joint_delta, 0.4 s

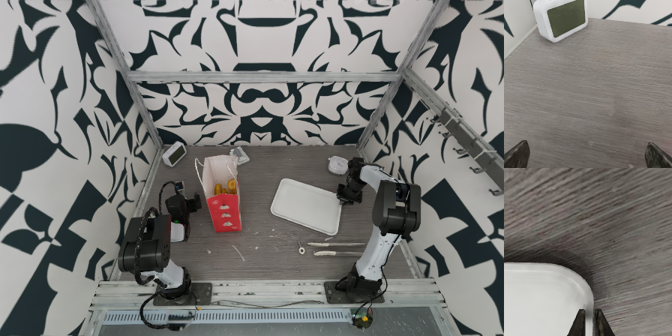R joints -10 113 78 -55 -3 12, 355 -358 26, 1 4 -100, -37 -93 -4, 9. L joints 6 90 19 47 -5 -3, 373 356 60, 89 17 -42, 19 -98 0, 92. Camera -131 69 882, 63 -1 -78, -1 -100 1

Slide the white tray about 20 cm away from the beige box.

R471505508496499472494
